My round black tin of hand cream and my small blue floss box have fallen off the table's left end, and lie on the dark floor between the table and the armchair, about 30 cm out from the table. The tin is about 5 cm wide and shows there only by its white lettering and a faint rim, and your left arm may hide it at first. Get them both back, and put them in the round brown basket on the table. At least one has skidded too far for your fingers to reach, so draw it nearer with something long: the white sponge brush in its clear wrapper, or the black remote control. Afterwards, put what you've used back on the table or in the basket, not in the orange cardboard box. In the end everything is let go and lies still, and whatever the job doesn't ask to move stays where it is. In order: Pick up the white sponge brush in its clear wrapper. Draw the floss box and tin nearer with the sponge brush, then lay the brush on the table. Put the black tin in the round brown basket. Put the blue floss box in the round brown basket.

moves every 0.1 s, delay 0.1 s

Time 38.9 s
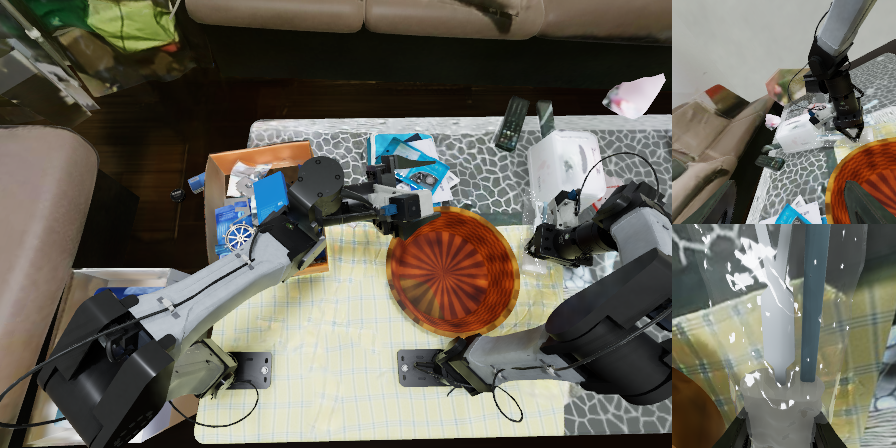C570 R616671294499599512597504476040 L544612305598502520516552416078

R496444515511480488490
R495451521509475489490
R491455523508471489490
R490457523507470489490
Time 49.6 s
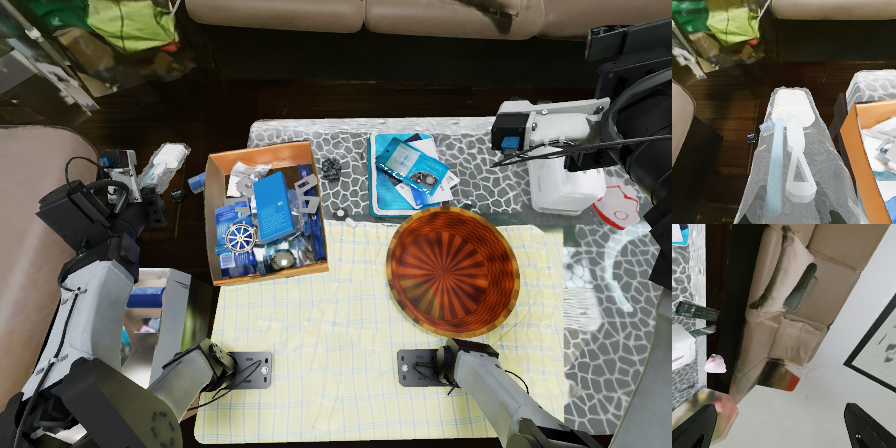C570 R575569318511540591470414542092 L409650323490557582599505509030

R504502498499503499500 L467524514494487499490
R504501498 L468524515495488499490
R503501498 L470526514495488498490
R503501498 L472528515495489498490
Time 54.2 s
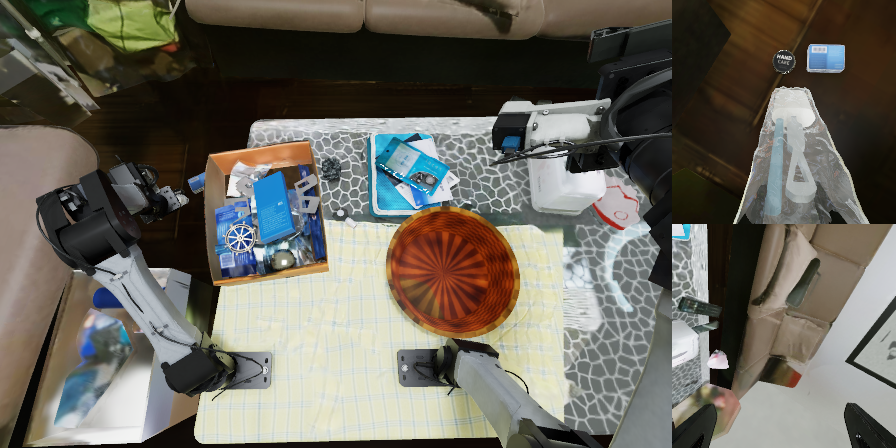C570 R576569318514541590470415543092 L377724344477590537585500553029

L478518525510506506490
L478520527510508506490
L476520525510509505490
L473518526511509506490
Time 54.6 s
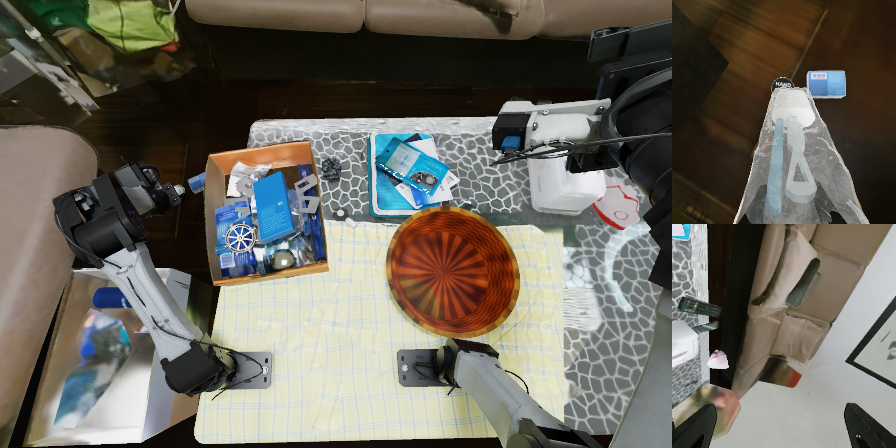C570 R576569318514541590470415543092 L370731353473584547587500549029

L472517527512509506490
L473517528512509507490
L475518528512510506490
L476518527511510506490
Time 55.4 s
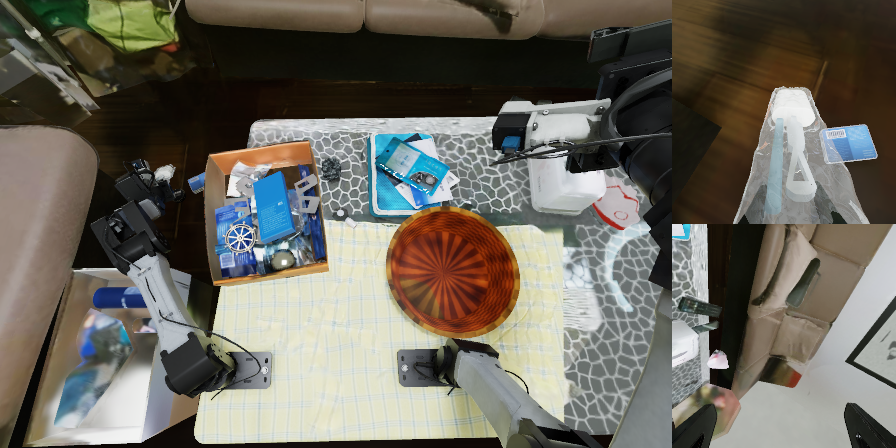C570 R576569318514541590470415543092 L355748371470567568592501539029

L505534490499506499490
L504521492499505499490
L503516492499504499490
L503514492500503499490
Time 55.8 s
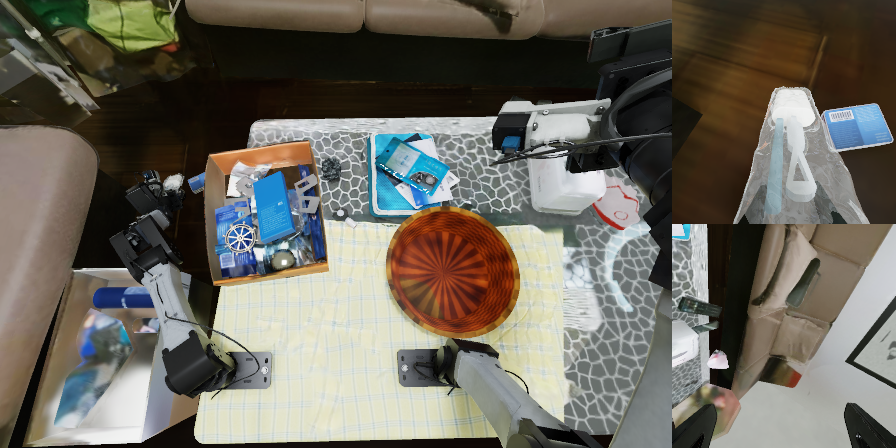C570 R576569318514541590470415543092 L357758368474569567593500536029

L504510488498503498490
L506508483496502498490
L508503476493502497490
L509497471489502495490
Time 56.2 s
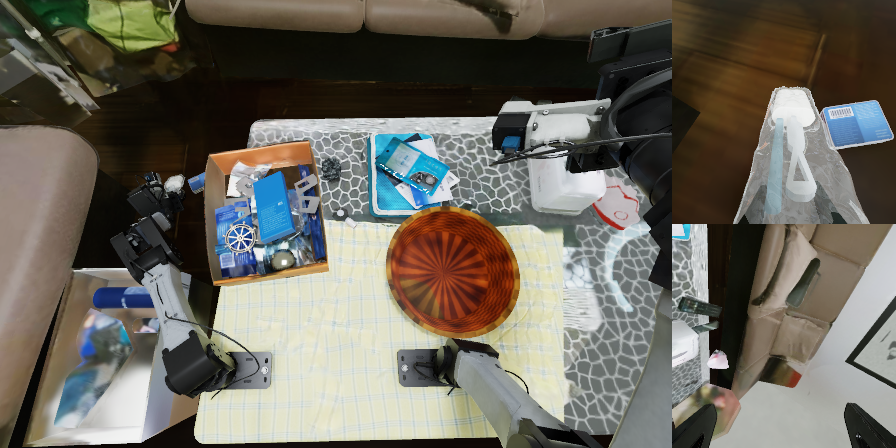C570 R576569318514541590470415543092 L358759367474569568593500536029

L511493462486502495490
L512489456483502495490
L510490459484502496490
L508489458484502496490
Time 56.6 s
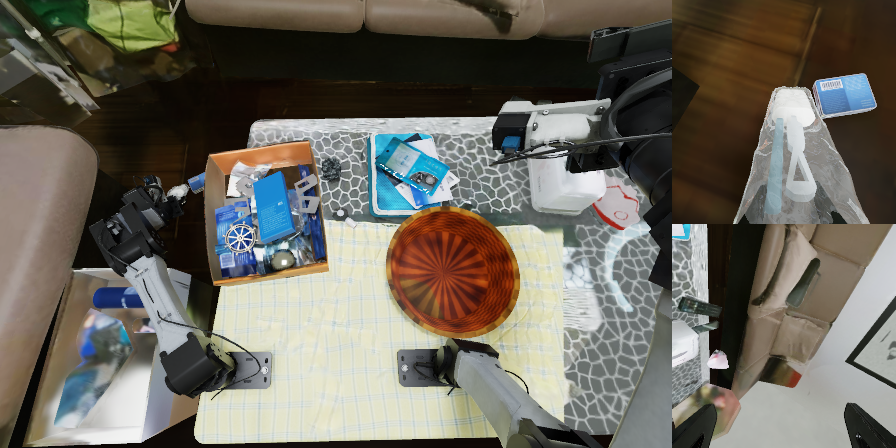C570 R576569318514541590470415543092 L363755357481580557594497535029

L509489453482502496490
L508488455483501496490
L508489454482501497490
L509489451481501496490
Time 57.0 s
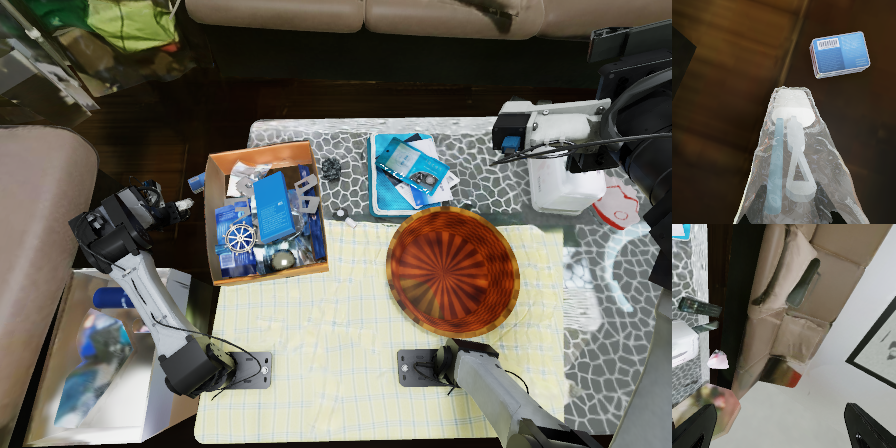C570 R576569318514541590470415543092 L367751346487589544594497534029

L508490453482501497490
L504485462485501498490
L502479469487501499490
L499464484492501500490
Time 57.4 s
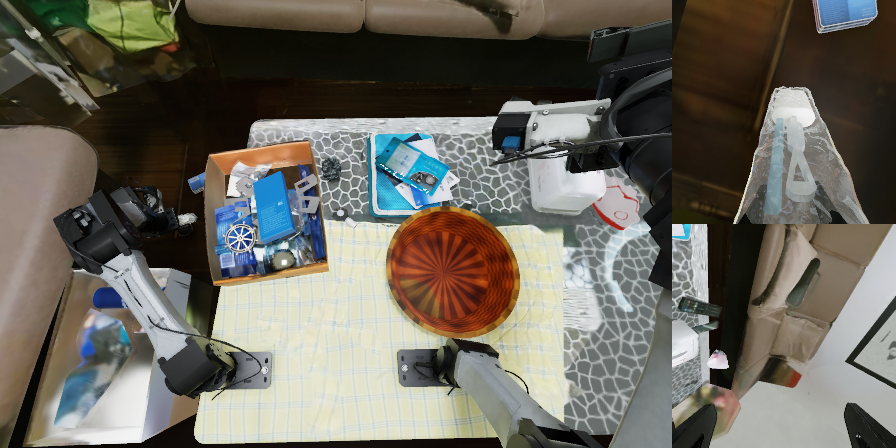C570 R576569318514541590470415543092 L371748336492595530594497534029

L494450499497501502490
L500440520504500504490
L510434534508499505490
L523448536509497505490
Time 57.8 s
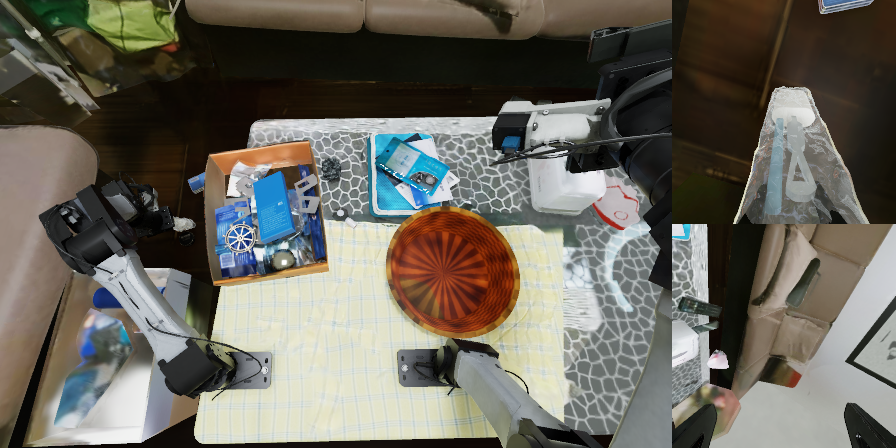C570 R576569318514541590470415543092 L371736336491597524593500536029

L534464533509497503490
L535478525507495502490
L523484512505495501490
L515481512505495502490
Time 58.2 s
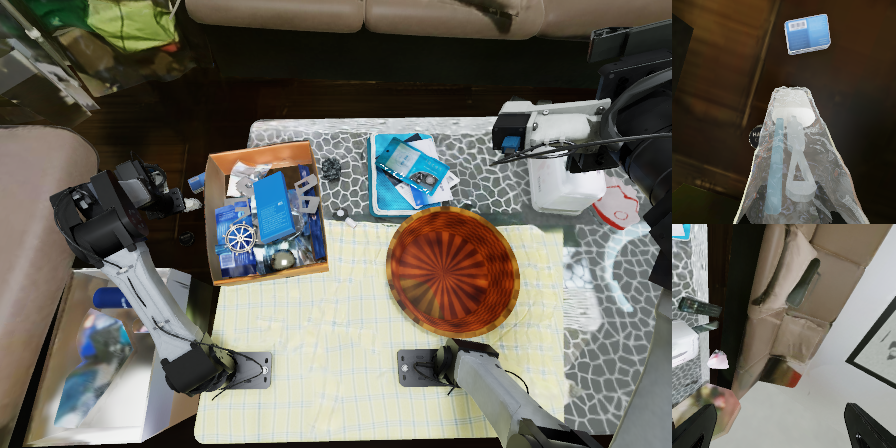C570 R576569318514541590470415543092 L383731346489595530593500536029

L511477514506495502490
L508474515507496503490
L510475515507497503490
L509478512505498502490
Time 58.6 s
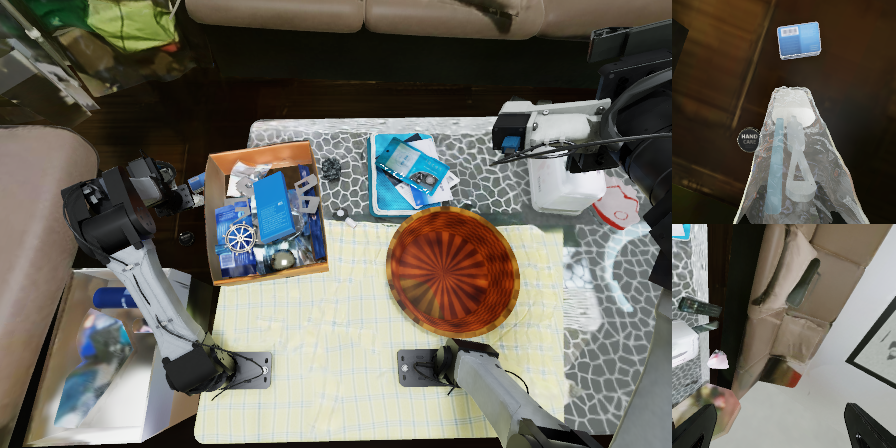C570 R576569318514541590470415543092 L387730349486593533592500539029

L507480509504498502490
L505480508505498502490
L505480509505498502490
L505479509505499502490
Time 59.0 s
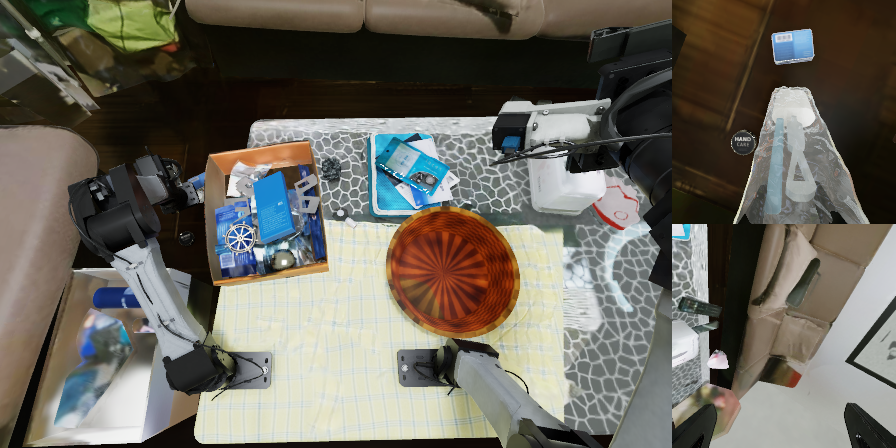C570 R576569318514541590470415543092 L389729350485593534591500541029

L505478510505499502490
L503479508504499502490
L501480507504499502490
L499480506504500502490
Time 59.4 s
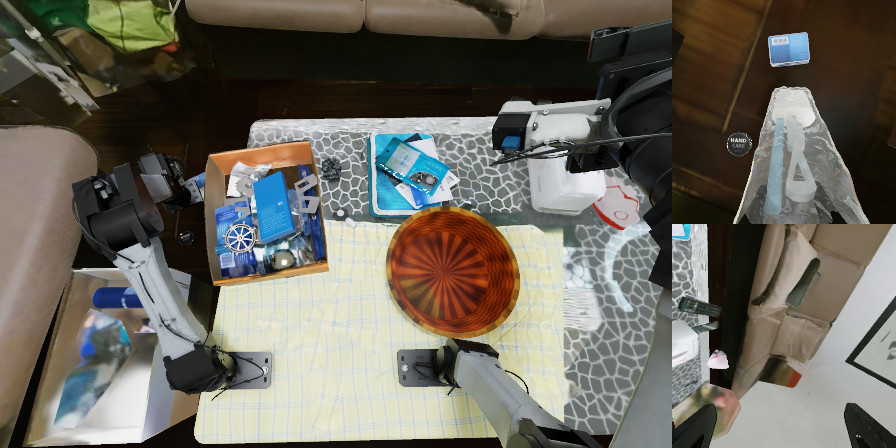C570 R576569318514541590470415543092 L391729352484592535591500542029

L499480505504500502490
L499480505504500502490
L499480505504500502490
L499480505504500501490
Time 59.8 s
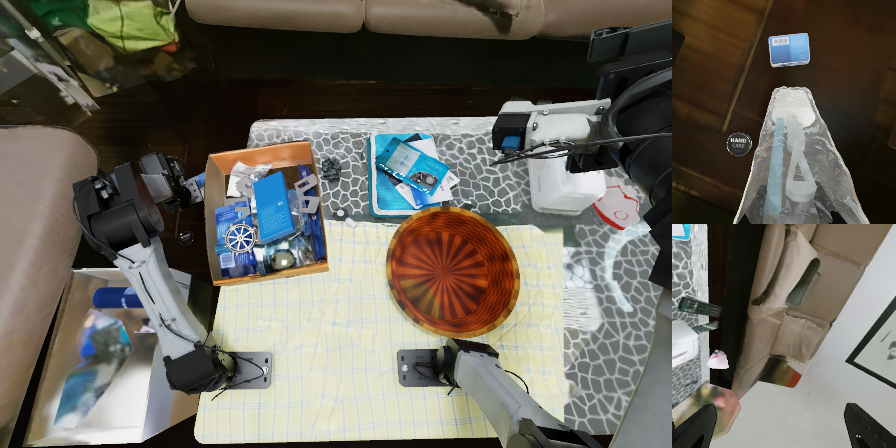C570 R576569318514541590470415543092 L391729352484592535591500542029

L499480505504500501490
L499480505504500501490
L499480505503500502490
L499480505503501501490
L499480505504501502490
L499480505504501501490
L499480505503501501490
L499480506504501501490
L499480506504501501490
L499480505504501501490
L499480505504501501490
L499480505503501501490
L499481505503501501490
L499480506504501501490
L499480505504501501490
L499480505503501501490
L499480505503501501490
L499480506504501501490
L496484512506501502490
L493488518508501503490
L487495529511502505490
L483505536513503505490
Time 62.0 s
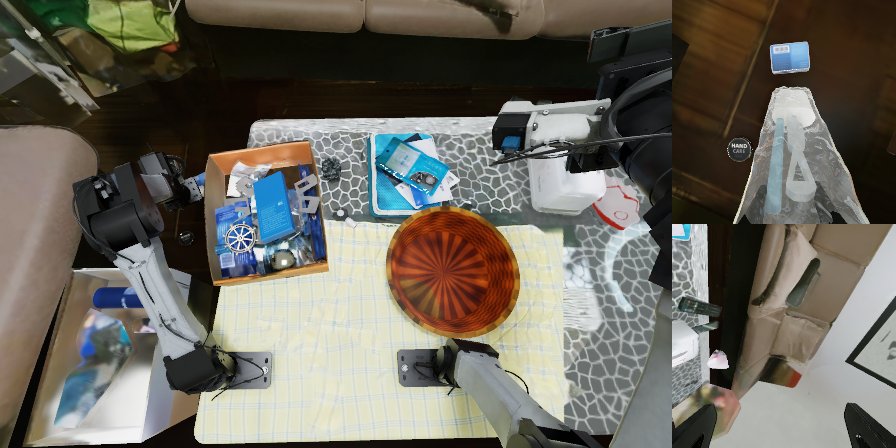C570 R576569318514541590470415543092 L389727355482590539591500542029

L484515535512503505490
L486523529510504504490
L486523530511505505490
L485519533512505505490
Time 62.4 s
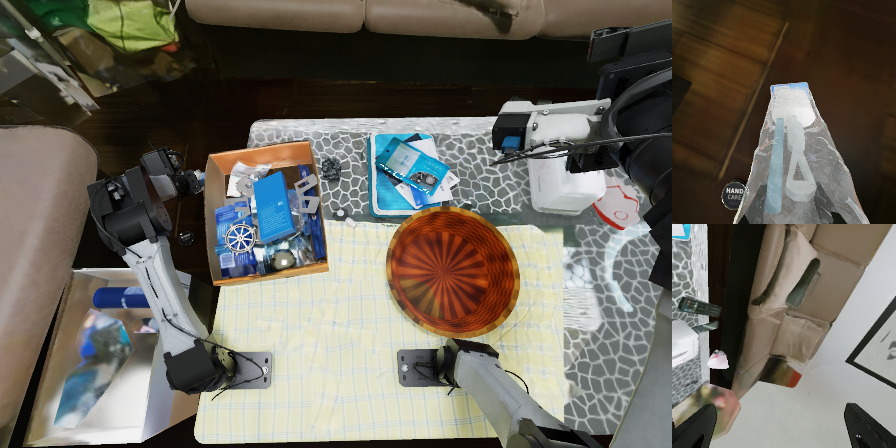C570 R576569318514541590470415543092 L383734368476581553591500542029

L484518534512505505490
L483518534512505505490
L483518532512505506490
L486526523509505504490
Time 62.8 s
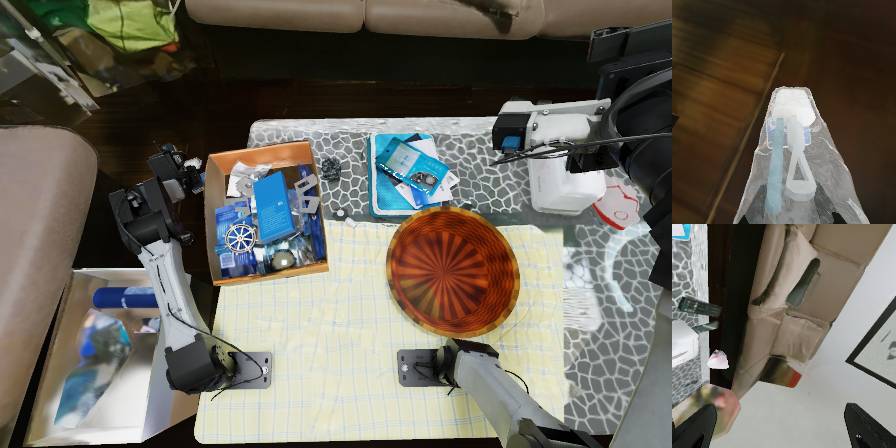C570 R576569318514541590470415543092 L379740379473573562592500540029

L488533515507505503490
L491532507504504502490
L496530496501503501490
L499525491499503500490
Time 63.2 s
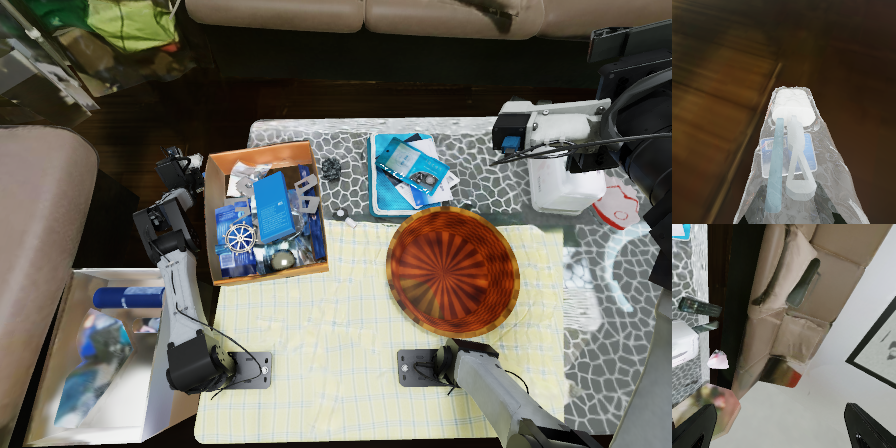C570 R576569318514541590470415543092 L377753384473568568593500538029

L500519491498503499490
L501517490498503499490
L501513488498502499490
L502512486498502499490
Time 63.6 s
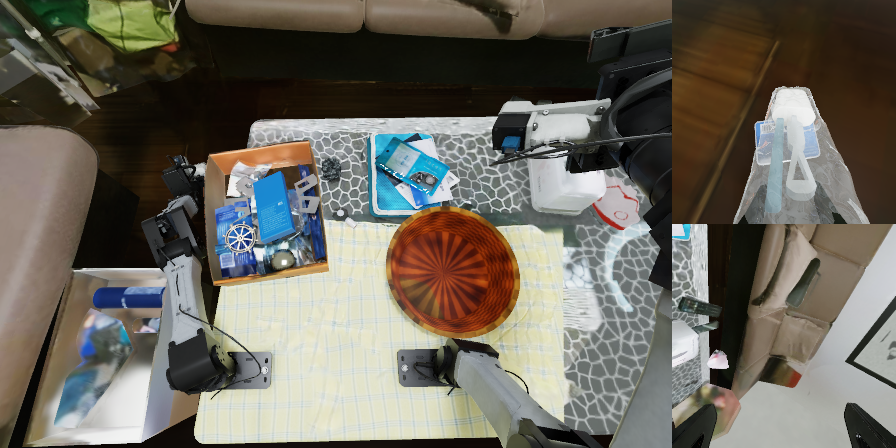C570 R576569318514541590470415543092 L378758381474570566593500537029

L504508479496502499490
L505502474493502497490
L509497464489502496490
L511494456487502496490
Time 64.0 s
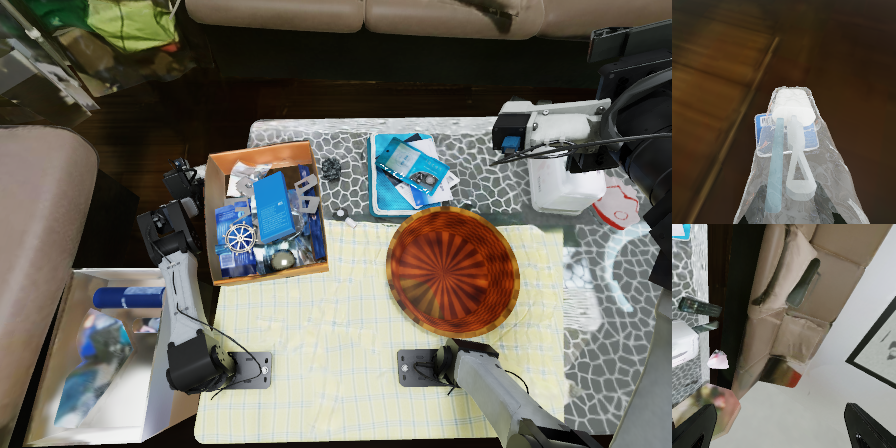C570 R576569318514541590470415543092 L380758378474571566593499537029

L509496463489502497490
L509496461489502497490
L510495456489502497490
L510494456488502497490
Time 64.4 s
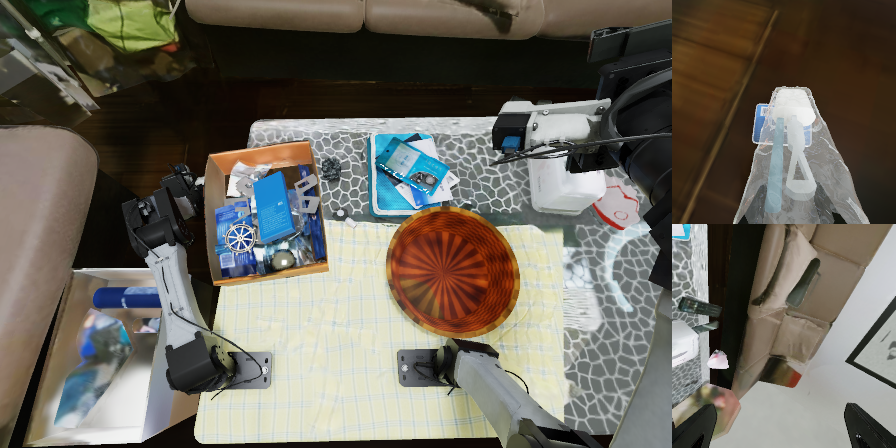C570 R576569318514541590470415543092 L384755368478578559593499537029

L510494455488502497490
L511493453487502496490
L511494455488502496490
L511493454488502496490
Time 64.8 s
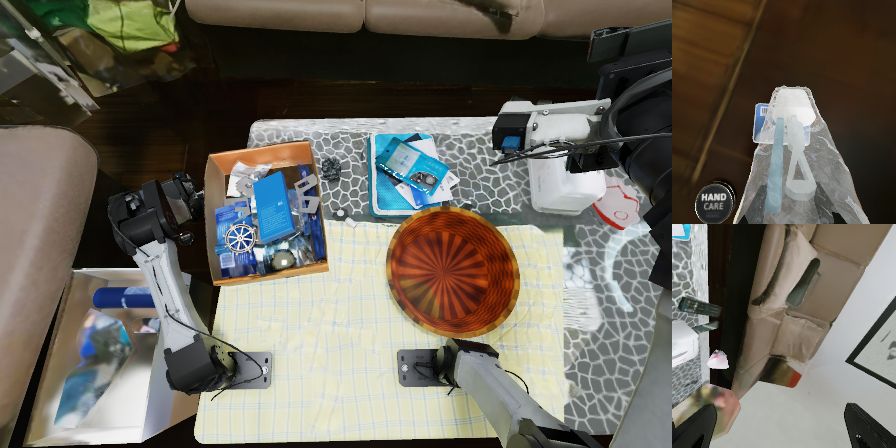C570 R576569318514541590470415543092 L388752355482585549593499536029

L513492451488502496490
L512493454488502497490
L512493454488502497490
L512492451487502497490
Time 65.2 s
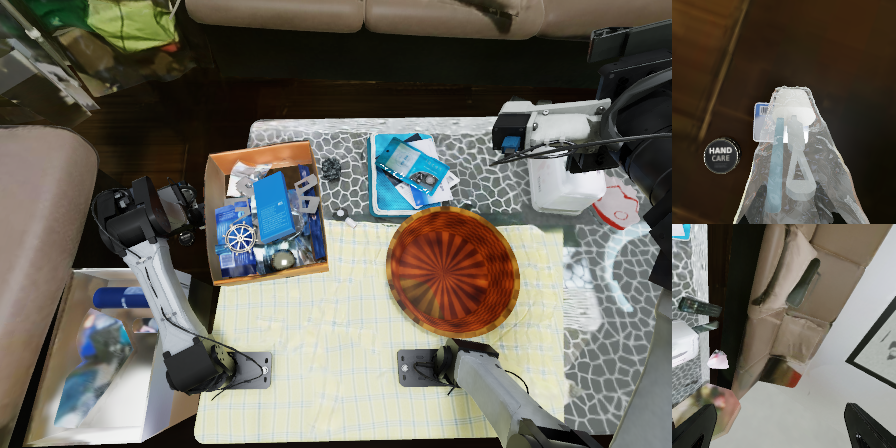C570 R576569318514541590470415543092 L392750345485590542593498536029

L511493453488501497490
L510493454488501497490
L511493454488501497490
L507480466490502498490
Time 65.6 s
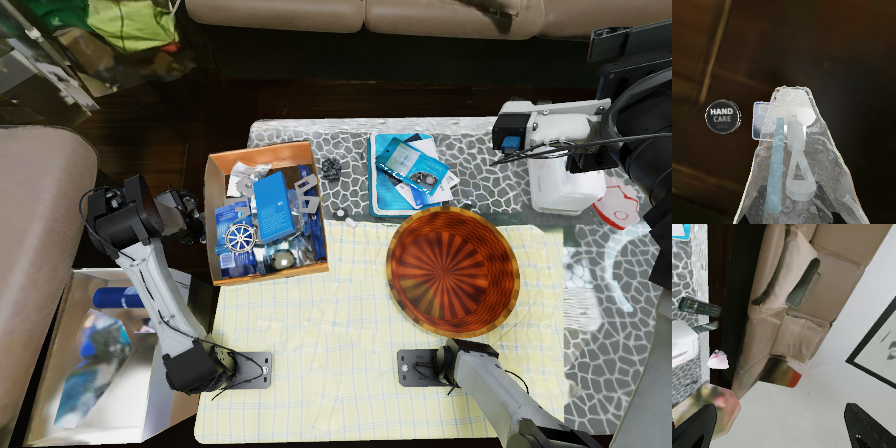C570 R576569318514541590470415543092 L397748332490595531593498536029

L502468480493502499490
L497451493497501500490
L493436505
L498430498502499503490
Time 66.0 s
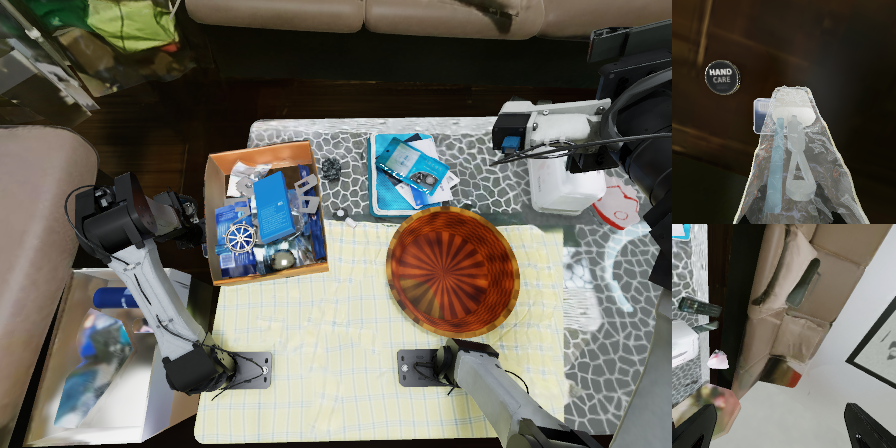C570 R576569318514541590470415543092 L400739326494598520593498536029

L507432485502498502490
L518442467499497501490
L523450458498496500490
L525453457498495499490
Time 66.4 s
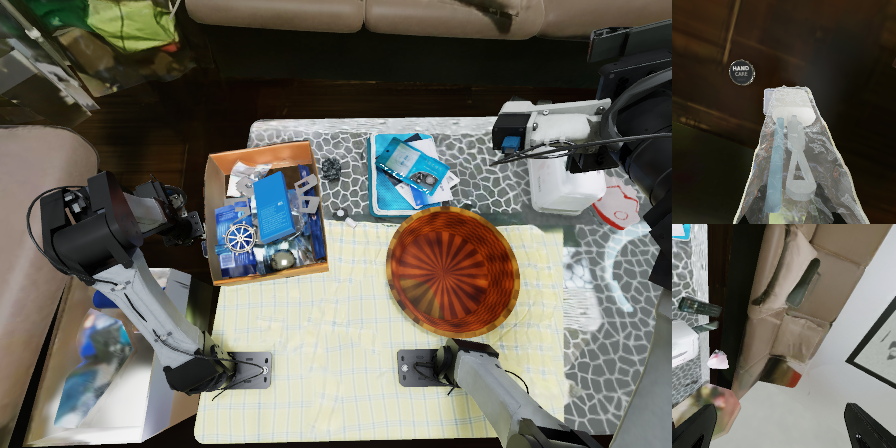C570 R576569318514541590470415543092 L403720318492598520592500539029

L526453458498495499490
L520462469500496500490
L514472478501497501490
L509486486
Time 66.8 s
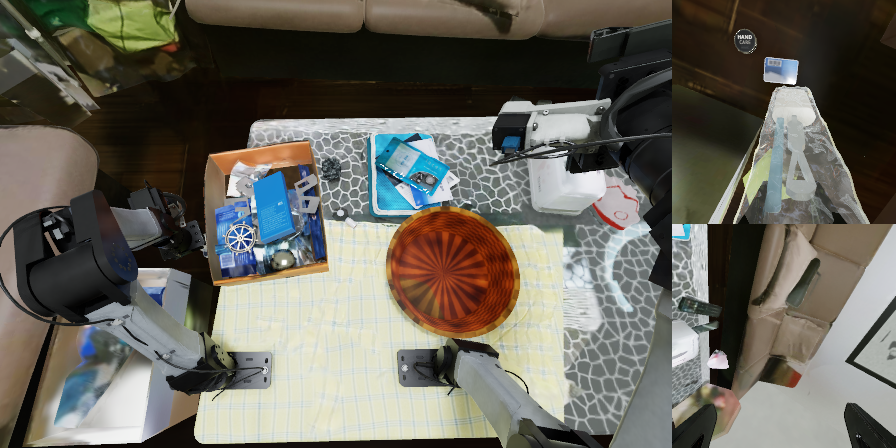C570 R576569318514541590470415543092 L409708308492598518591500542029

L506493489
L505496493
L504495493
L504495493
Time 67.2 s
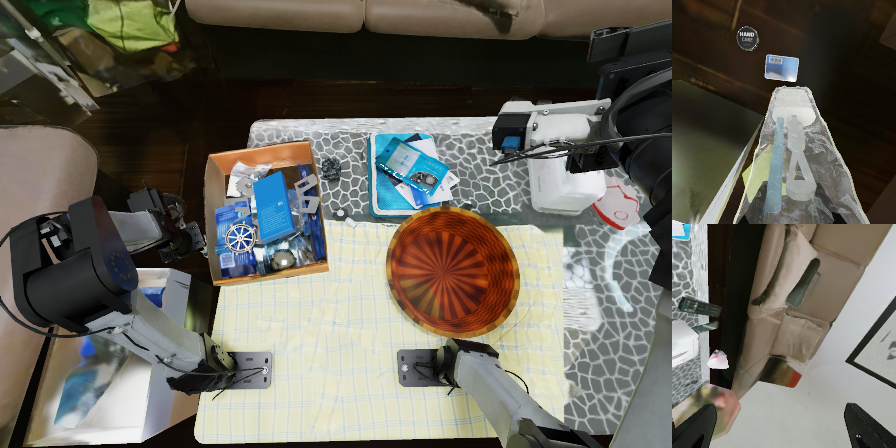C570 R576569318514541590470415543092 L410707307492598517590500543029

L504495493
L504495494
L504495493
L503496496
L503497497
